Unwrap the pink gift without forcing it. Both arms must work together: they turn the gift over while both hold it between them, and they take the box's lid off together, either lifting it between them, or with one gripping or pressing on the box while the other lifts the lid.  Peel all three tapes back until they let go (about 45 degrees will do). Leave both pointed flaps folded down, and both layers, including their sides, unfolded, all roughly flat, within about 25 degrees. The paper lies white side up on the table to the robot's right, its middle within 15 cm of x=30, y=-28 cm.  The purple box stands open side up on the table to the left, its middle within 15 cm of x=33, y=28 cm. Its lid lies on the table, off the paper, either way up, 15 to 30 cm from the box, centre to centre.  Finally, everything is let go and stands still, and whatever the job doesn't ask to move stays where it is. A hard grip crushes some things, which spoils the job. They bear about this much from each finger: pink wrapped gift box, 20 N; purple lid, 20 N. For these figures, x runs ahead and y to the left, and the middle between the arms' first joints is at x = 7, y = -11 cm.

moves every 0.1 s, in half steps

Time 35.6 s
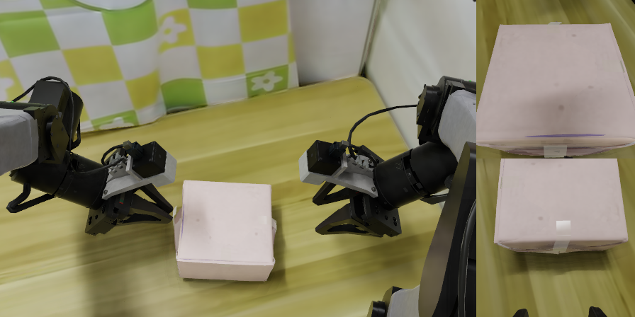C555 R524660339429571501502500600040 L474663341580560497497499400012

L482506502
L477510501499500501490
L474516499
L473524497497502500504
L473534494
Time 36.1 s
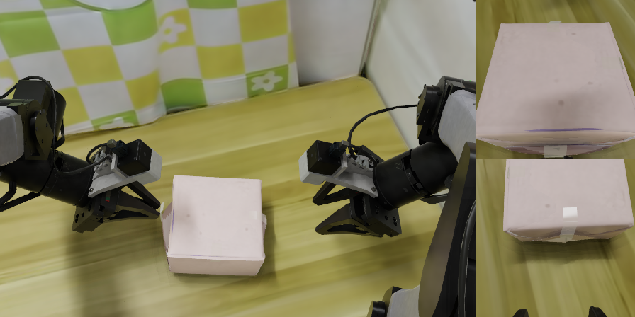C555 R524660339429571501502500600040 L470663342580560500498502400012

L473542494494502500500
R489498501498500485500 L478544494493502502490
R477494501498500469500 L483544492493504502490
R470490503499500456500 L491538489492504500525
R477490511501506448500 L494534489492502500525
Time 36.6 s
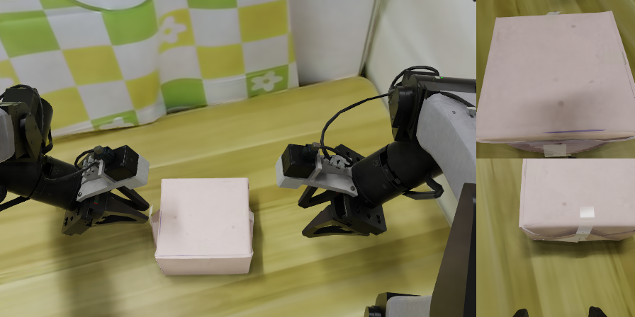C555 R518658337437578497496501600040 L466666343580560500498503400026

R484494521500512443500 L514538488491502498519
R487500523501516439500 L530546487490502493500
R487500526504516439500 L536566487490502493500
R490502529507518439500 L537582485487500494500
R500504530507518453500 L530568487488500495500
